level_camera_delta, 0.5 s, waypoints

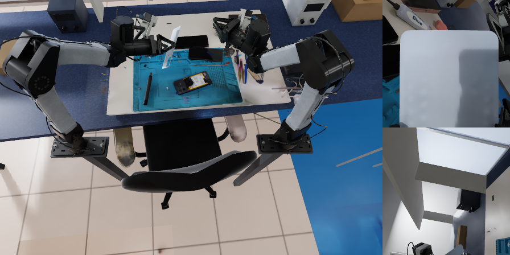R 101 591 696, -71 -3 70, 13 98 17, 23. L -79 641 627, 88 31 37, 47 -72 -52, 70. Camera 815, 1 91 40, 100 -1 0

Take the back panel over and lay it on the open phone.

R509492500500502500501 L522516473524526538489
